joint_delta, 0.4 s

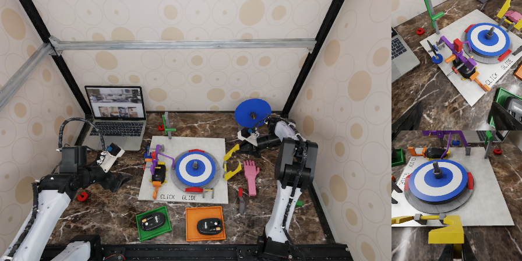R joints -11 124 96 -72 -55 -103, 400 -250 110, 6 83 -55, 100 -7 0, 10. L joints 1 55 46 -43 31 33, 257 221 190, 54 -51 -67, -69 -73 0, 90. Camera -135 -54 879, 65 0 -76, -1 -100 0

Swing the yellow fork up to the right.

R501501500500497500532
